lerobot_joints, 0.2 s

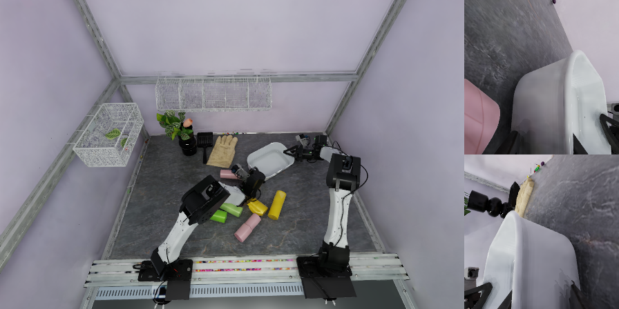R joints -13 149 111 -26 -70 3, 554 -265 47, 35 89 -30, 28 -40 -87, 37. L joints -50 132 74 30 -34 -82, 436 -69 44, 90 -20 -39, 25 -49 84, 36. Camera -118 53 870, 63 -1 -78, -2 -100 0
{"right_j1.pos": -12.8, "right_j2.pos": 148.7, "right_j3.pos": 110.8, "right_j4.pos": -26.3, "right_j5.pos": -70.4, "right_j6.pos": 3.3, "right_grip.pos": 40, "left_j1.pos": -50.3, "left_j2.pos": 131.9, "left_j3.pos": 74.1, "left_j4.pos": 30.0, "left_j5.pos": -33.7, "left_j6.pos": -82.2, "left_grip.pos": 40}

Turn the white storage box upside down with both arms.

{"right_j1.pos": -11.3, "right_j2.pos": 147.5, "right_j3.pos": 108.1, "right_j4.pos": -31.4, "right_j5.pos": -72.6, "right_j6.pos": 4.1, "right_grip.pos": 32, "left_j1.pos": -50.5, "left_j2.pos": 129.9, "left_j3.pos": 74.4, "left_j4.pos": 31.4, "left_j5.pos": -28.4, "left_j6.pos": -82.7, "left_grip.pos": 28}
